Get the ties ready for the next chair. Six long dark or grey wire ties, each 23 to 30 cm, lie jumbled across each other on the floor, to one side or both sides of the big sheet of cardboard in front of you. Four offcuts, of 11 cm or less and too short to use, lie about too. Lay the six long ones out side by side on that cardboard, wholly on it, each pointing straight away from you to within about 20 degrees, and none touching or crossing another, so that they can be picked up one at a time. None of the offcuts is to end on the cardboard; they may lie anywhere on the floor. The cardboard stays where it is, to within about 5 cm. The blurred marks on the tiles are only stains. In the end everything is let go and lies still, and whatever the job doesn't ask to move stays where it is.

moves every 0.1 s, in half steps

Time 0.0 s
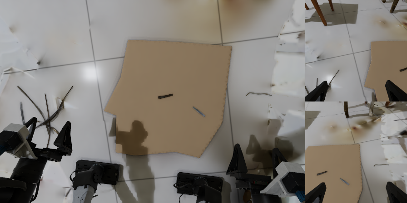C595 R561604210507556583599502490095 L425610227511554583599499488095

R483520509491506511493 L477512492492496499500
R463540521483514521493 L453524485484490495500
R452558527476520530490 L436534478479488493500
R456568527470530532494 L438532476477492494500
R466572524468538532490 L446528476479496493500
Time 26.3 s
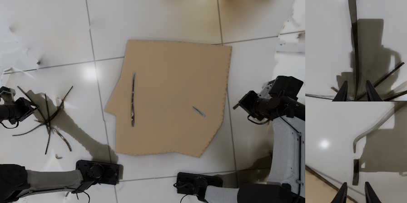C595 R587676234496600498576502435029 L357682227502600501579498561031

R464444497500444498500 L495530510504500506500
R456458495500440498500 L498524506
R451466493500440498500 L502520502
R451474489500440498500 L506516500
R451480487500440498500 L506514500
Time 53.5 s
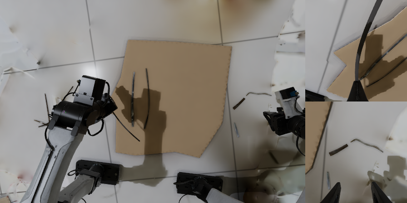C595 R602656229491597521595502531049 L452659232504600502586496551002

L586506524502546496498
L586508524500546496498
L584508522500546496498
L584508520498546496498
L583508516498546498498
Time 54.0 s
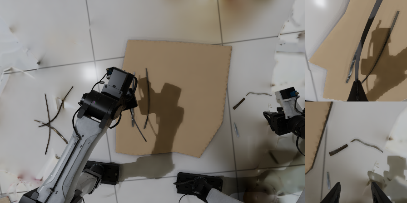C595 R602656229491597521595502531049 L469660239506600503597493525002

L583508516498548498498
L583510514498548498498
L581512514498548498498
L581514514496538500498
L579518513496530500498
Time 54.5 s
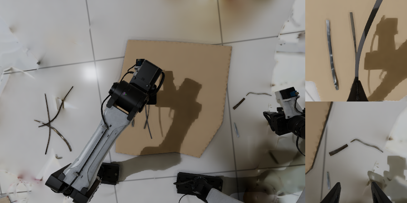C595 R602656229491597521595502531049 L487660245508600504600492498002

L571538509494518500498
L562554504492512501498
L540570501492506503498
L524574498494502500498
L514566499
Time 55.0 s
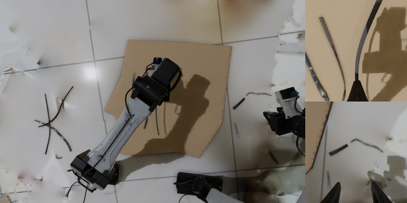C595 R602656229491597521595502531049 L496669246507600501599493491002

L510550499
L510546501
L508546497
L506550494
L506548494
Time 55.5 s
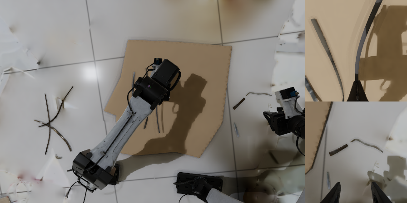C595 R602656229491597521595502531049 L496674247508600502599492491002

L506546494
L506544494
L503544492
L503544492
L503538492
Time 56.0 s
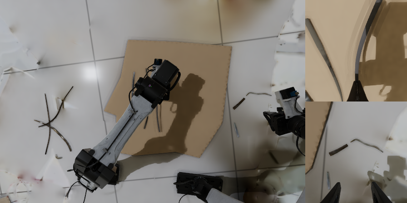C595 R602656229491597521595502531049 L497677247508600502599492491002

L503534490
L503528490
L501526488494500500498
L501526488494500500498
L501526488494500500498
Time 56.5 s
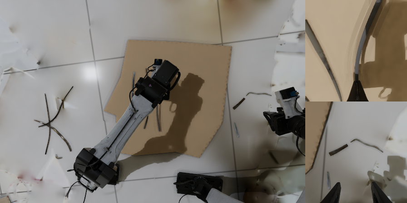C595 R602656229491597521595502531049 L497679247508600502599492491002

L501522490
L502514494
L502506498
hold
hold
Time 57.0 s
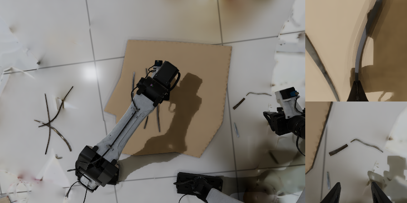C595 R602656229491597521595502531049 L497682246508600501599492491002

hold
hold
hold
hold
L500496498500500500521
L500494498500500502521
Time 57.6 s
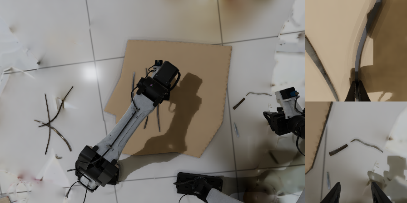C595 R602656229491597521595502531049 L497682246508600501599492491014

L494468498500500502515
L490440497
L472426496500502500500
L456416497504504498500
L433424491506508498500
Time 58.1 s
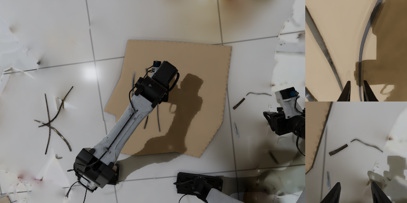C595 R602656229491597521595502531049 L494677244506600498599494491021

L415432490506510498500
L409448490506512498500
L413460492508512497500
L417468492508514497500
L421466495510516497500
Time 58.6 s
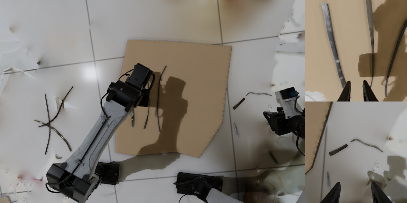C595 R602656229491597521595502531049 L476673240505600495599494488021

L424462499514516497500
L422464501514516497500
L418464500514516497505
L416468502512516499505
L416470498512516499500
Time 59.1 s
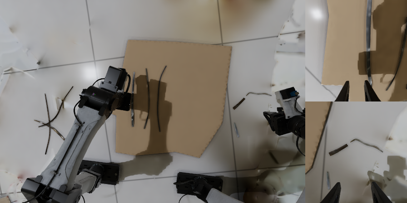C595 R602656229491597521595502531049 L459671237506600496598493483026

L416470498512516499500
L415470494512518501500
L416470496512518501500
L416472496512518501500
L413474494512518503500
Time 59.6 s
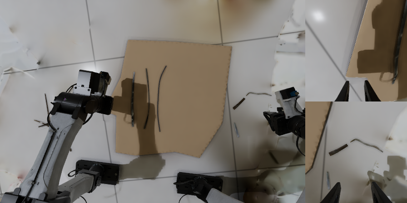C595 R602656229491597521595502531049 L443670234507600496597493479026

L411474492510518503500
L413474492510518503500
L413474492510518503505
L413474488508518503505
L413474488508518503500
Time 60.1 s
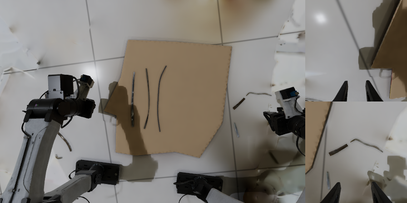C595 R602656229491597521595502531049 L425669232507600498596493474030

L413474486508520503500
L415476482506520504500
L414476480506520506500
L416476480506520506500
L417476482506520506500
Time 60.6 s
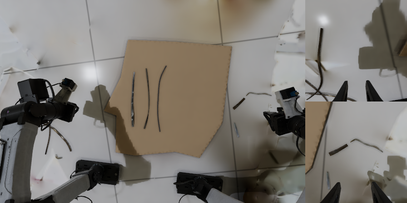C595 R602656229491597521595502531049 L408669229506600499595494469030

L417474482506520506500
L415474484506520506500
L419472488506518506500
L425472493506518506500
L440476496504516504500
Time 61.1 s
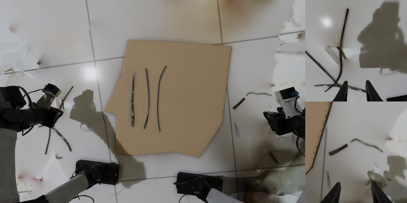C595 R602656229491597521595502531049 L393667226504600501593496464030

L460484499502514502500
L468488498500512502500
L470486496500510502500
L468484498500508502500
L468484498502508504500
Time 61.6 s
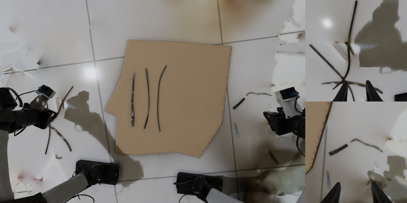C595 R602656229491597521595502531049 L387666225505600500592496460030

L472486498502508504500
L474486498502506502500
L472486498502506502500
L472486500502506502500
L480486501
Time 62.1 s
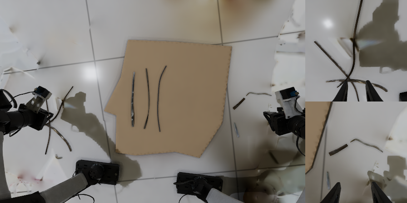C595 R602656229491597521595502531049 L383666224504600500591496458030

L488488501
L490488503
L492488503
L492486503
L492486503
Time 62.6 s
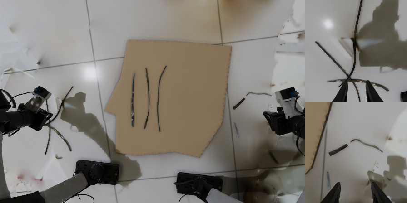C595 R602656229491597521595502531049 L383666224504600501590496457030

L492488501
L494494498
L498496498
hold
hold
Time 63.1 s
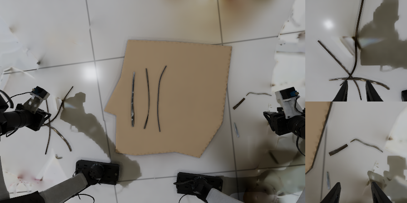C595 R602656229491597521595502531049 L382665224504600501590497456030

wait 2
L500528502
L502558504500502502500
L504586504
L506604502
L500590506
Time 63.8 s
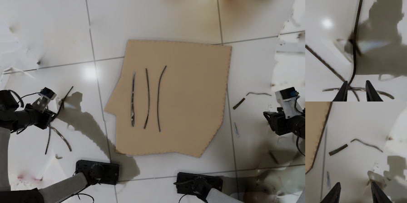C595 R602656229491597521595502531049 L383676223505600499590495456030

L499572510
L497548514506502504500
L501536510
L502530506
L506528502
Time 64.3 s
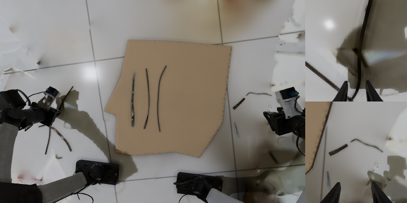C595 R602656229491597521595502531049 L381683224503600501590498456030

L508524497
L510520495
L510516495
L510516495
L512516495498502498496
